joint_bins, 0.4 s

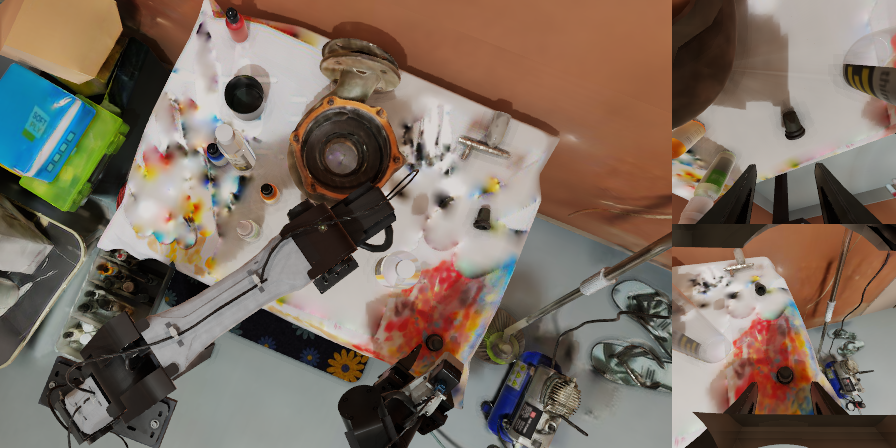R joints 41 63 22 -16 45 46, 250 -199 86, 76 -27 -59, -33 -94 1, 54. L joints -35 127 110 -75 1 -2, 343 18 81, -4 2 -100, -54 -84 1, 55. Camera 314 -15 972, 9 3 -100, 35 -94 1

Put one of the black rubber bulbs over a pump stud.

128 128 128 128 128 128 148 128 128 127 129 128 128 150
